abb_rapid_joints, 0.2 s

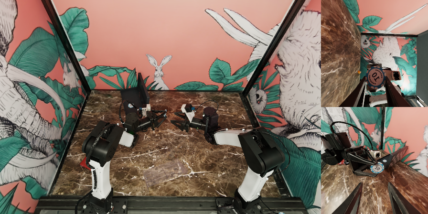R joints 22 104 49 44 -46 -6, 384 -20 172, 37 92 -14, 93 -38 -4, 55. L joints -20 113 46 72 44 -96, 400 36 175, 44 -89 6, 3 8 100, 38. Camera -124 67 878, 64 -1 -77, 0 -100 2
T_ROB_R: MoveAbsJ [22.3,104.4,49.3,43.8,-46.2,-6.1], vmax, fine, tool0;
T_ROB_R: g_MoveTo 55.5;
T_ROB_L: MoveAbsJ [-19.7,113.2,45.7,72.5,43.8,-96.4], vmax, fine, tool0;
T_ROB_L: g_MoveTo 38.4;

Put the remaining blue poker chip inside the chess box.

T_ROB_R: MoveAbsJ [18.4,96.7,47.7,28.8,-48.7,-14.1], vmax, fine, tool0;
T_ROB_R: g_MoveTo 49.3;
T_ROB_L: MoveAbsJ [-19.0,110.9,44.9,67.8,44.3,-93.0], vmax, fine, tool0;
T_ROB_L: g_MoveTo 35.0;
